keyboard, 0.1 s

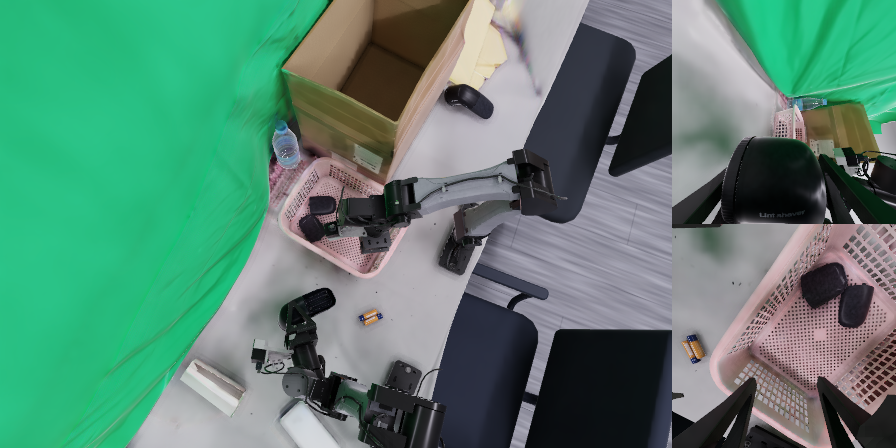R 65 1090 281, -24 97 -3, -15 -1 99, 68. L -104 1096 95, -32 22 92, 14 -95 28, 76. Camera 1200, 0 96 27, 100 0 0

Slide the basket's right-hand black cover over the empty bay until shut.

R> a6 f1 w12 L> x41
